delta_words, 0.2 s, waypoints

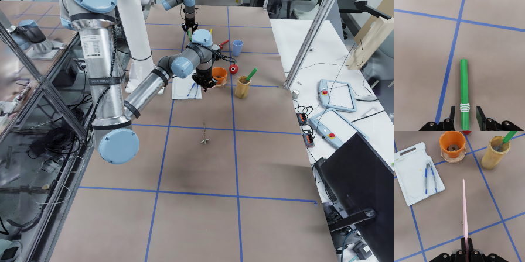R 42 733 777, 7 98 16, 91 0 -41, 7. L -60 950 1691, -3 97 26, 99 -1 12, 40. Camera 1006, 0 82 57, 100 0 0

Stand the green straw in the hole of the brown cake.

R right 0 tipaway 0 close 7 L down 32 away 3 tipaway 0 open 1
